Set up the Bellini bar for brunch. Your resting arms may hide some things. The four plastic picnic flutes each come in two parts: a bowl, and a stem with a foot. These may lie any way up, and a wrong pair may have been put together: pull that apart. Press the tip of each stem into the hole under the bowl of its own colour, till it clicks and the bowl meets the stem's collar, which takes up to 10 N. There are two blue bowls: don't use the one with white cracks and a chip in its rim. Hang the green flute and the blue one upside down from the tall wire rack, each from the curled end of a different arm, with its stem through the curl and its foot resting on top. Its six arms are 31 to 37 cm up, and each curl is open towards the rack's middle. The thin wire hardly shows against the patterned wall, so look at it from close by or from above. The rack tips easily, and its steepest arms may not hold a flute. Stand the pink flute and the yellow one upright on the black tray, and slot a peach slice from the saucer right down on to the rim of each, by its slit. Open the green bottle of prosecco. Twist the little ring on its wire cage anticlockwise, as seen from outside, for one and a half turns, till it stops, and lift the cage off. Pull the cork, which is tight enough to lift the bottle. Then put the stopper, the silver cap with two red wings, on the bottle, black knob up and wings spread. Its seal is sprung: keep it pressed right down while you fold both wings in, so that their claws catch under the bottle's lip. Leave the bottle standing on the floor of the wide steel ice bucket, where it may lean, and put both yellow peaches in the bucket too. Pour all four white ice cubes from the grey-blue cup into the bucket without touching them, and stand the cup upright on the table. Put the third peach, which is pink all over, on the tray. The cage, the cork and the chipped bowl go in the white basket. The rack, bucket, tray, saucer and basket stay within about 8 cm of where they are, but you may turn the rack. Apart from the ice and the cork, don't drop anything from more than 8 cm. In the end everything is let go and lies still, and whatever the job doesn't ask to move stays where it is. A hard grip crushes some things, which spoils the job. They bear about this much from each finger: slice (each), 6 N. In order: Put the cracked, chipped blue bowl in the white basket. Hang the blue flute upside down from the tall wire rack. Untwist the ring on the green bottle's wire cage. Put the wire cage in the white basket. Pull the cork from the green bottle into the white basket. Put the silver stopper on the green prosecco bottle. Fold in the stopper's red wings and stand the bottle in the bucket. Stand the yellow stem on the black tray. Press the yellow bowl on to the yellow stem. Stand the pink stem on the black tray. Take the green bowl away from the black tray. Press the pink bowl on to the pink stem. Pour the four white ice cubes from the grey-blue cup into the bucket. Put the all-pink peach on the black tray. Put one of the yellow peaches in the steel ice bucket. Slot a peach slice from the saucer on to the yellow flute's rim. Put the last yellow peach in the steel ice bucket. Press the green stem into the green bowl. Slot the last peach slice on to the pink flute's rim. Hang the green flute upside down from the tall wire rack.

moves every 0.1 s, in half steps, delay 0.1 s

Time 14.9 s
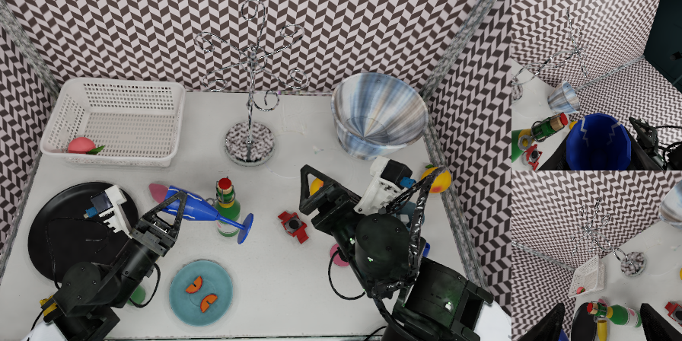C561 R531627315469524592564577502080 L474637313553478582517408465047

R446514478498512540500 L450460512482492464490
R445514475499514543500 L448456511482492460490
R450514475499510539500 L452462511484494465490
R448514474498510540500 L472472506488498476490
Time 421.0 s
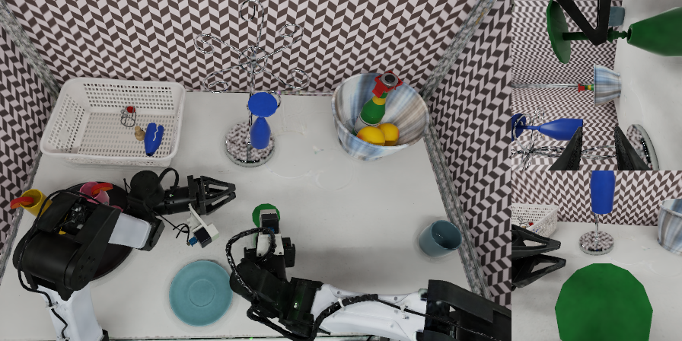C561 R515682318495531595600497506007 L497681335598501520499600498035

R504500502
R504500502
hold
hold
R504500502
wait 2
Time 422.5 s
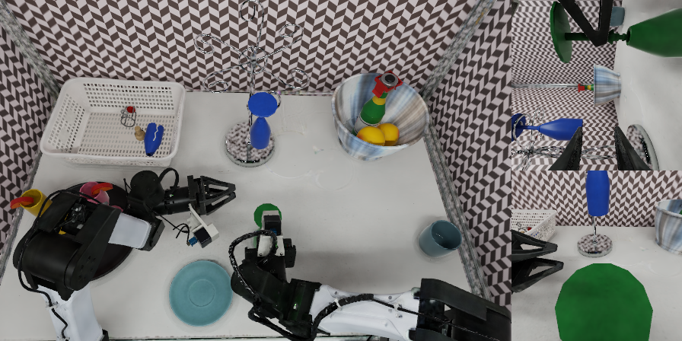C561 R515682319497527596600501503007 L497681335598501520499600498035

R498536495493494495493
R497536492492492492493
R505556487484490480493
R512576481477486471493
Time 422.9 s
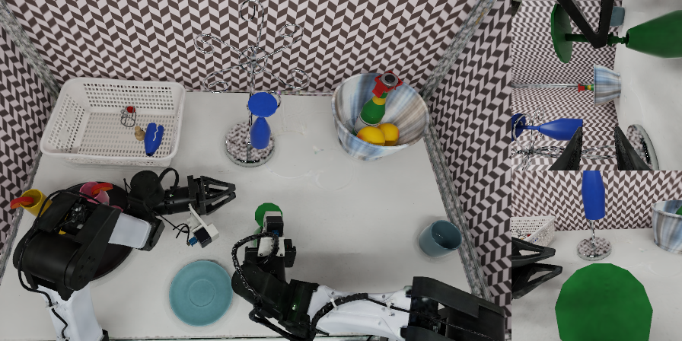C561 R515682319498524597600504501007 L497681335598501520499600498035

R519596475470484462493
R526614470467482454493
R534632464462480445493
R541652459455478436493
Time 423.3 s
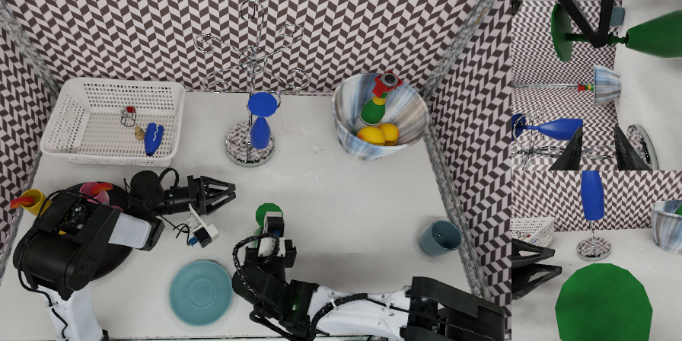C561 R516682319498524597600504501007 L497681335598501520499600498035

R538650460455478436493
R535642463455478440493
R537640463455478440493
R537640463455478440493
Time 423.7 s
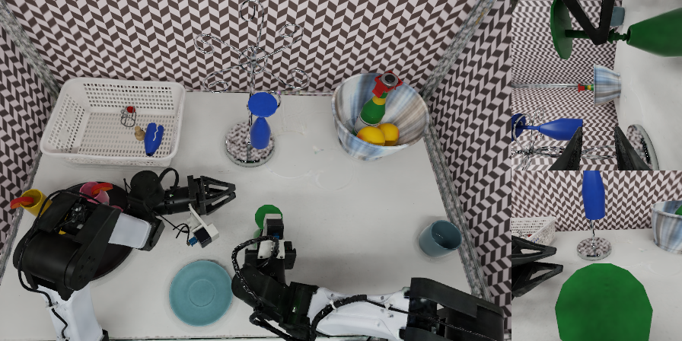C561 R516682318498524597600504501007 L497681335598501520499600498035

R537640463455478440493
R537640463455478440493
R537640463455478440493
R537640463455478440493
R537640463455478440493
R537640463455478440493
R537640463455478440493
R537640463455478440493
R537640463455478440493
R500500500500500500493
hold
R501514498496498494493
R500518496494496493493
R502518496494496493493
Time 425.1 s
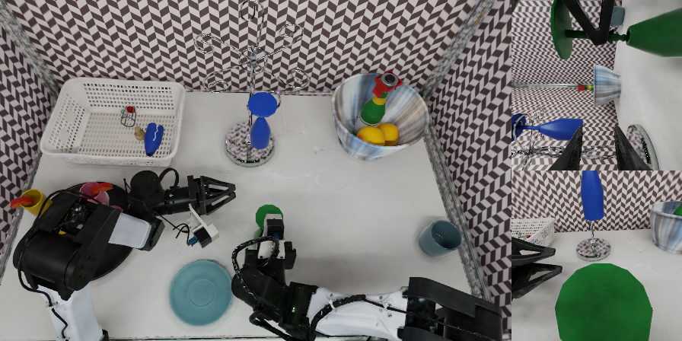C561 R516682318499523597600504500007 L497681335598501520499600498035

R501512498496498494493
R500504500499500497493
R500500500500500500493
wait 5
R496500498495496496493
R495498496492492492493
R492496494489490491493
R488494493485486489493
R487494495487488490493
R488494497489490495493
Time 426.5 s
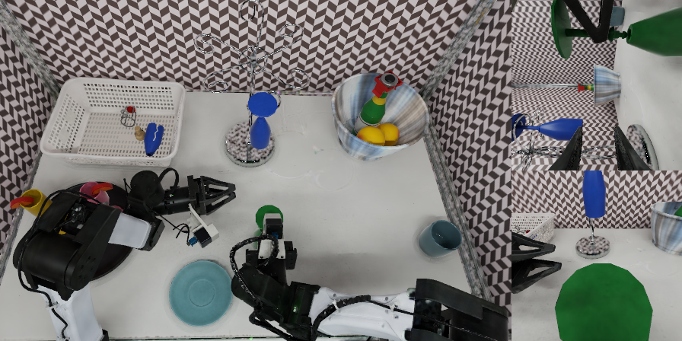C561 R516682317497527596600499503007 L497681335598501520499600498035

R489494500494494500493
R489494500496494500493
R489492500495494502493
R489492500495494502493
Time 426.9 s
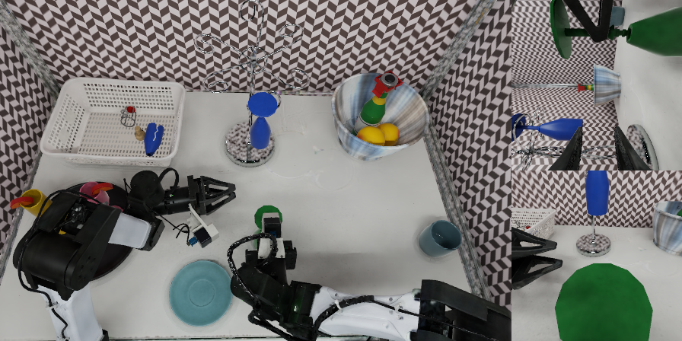C561 R516682317497528596600498504007 L497681335598501520499600498035

R489492500495494502493
R489492500495494502493
R489492500495494502493
R491492501
R491492501
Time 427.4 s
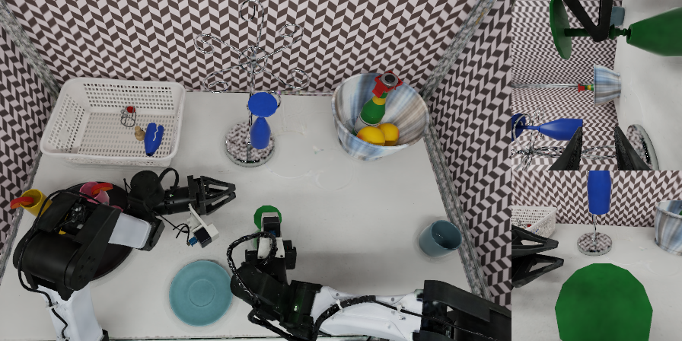C561 R515682317496529596600497505007 L497681335598501520499600498035

R491492501
R491492501
R491492501
R491492501
R494492500
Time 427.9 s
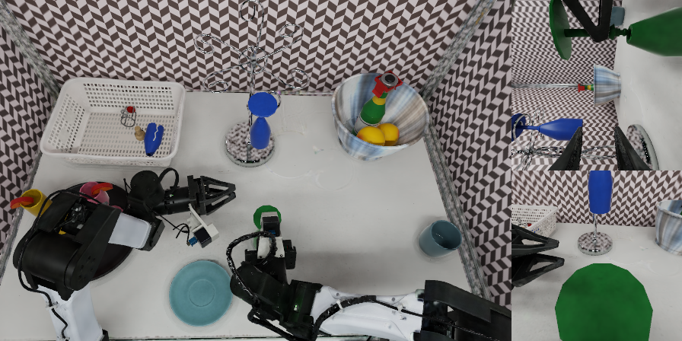C561 R515682317495530595600497506007 L497681335598501520499600498035

R497492501
R499492502
R499492502
R501492503
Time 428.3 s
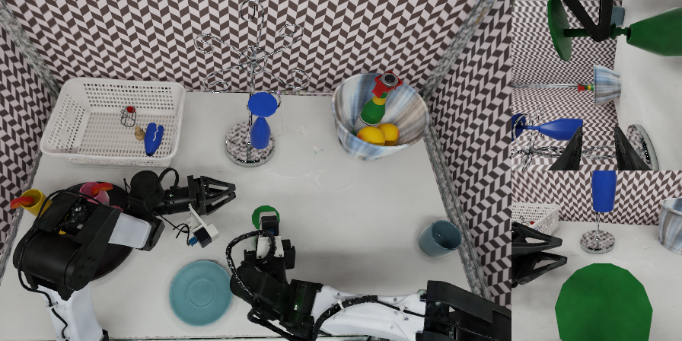C561 R514682317494531595600497507007 L497681335598501520499600498035

R501492503
R501492503
R501492503
R501492503
R501492503
R501492503
R500494504
R498494504
R498496504
R497498503
R498502504
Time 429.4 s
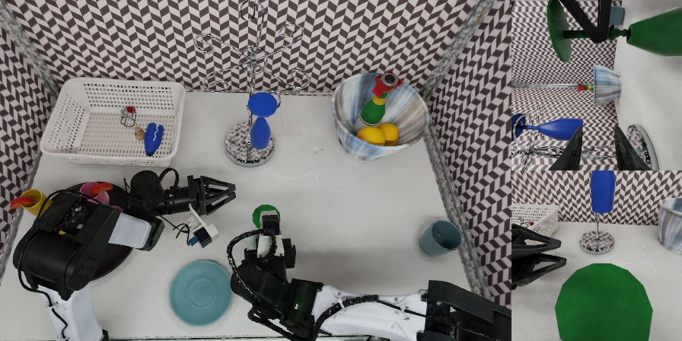C561 R515682317494531595600498507007 L497681335598501520499600498035

R499504502
R499506502
R498510499
R500514500
